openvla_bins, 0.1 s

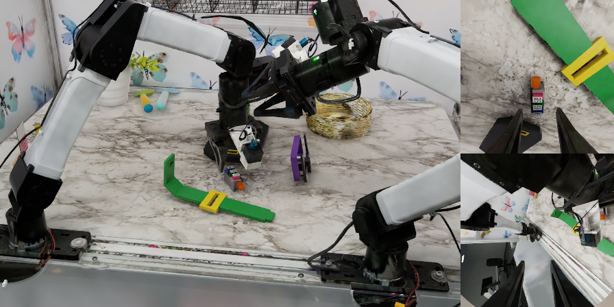R 41 -87 917, -85 34 41, 53 62 59, 38. L 7 21 1133, 0 88 48, -93 18 -33, 45. Camera 617, 0 -88 -48

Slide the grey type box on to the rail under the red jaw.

128 128 128 128 128 128 105 129 128 127 128 128 128 126
